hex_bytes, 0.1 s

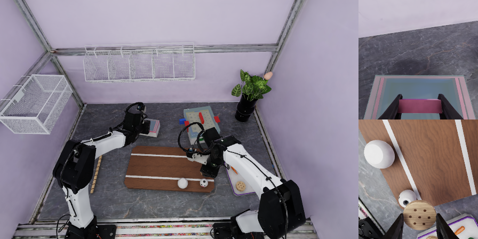R 116 781 346, -20 98 5, 41 4 91, 43. L -194 782 626, 15 59 79, 98 1 -19, 46. Camera 881, -1 77 64, 100 1 0

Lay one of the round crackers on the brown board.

8C17E1821811802796FFF7F280080580A7F2807FDF
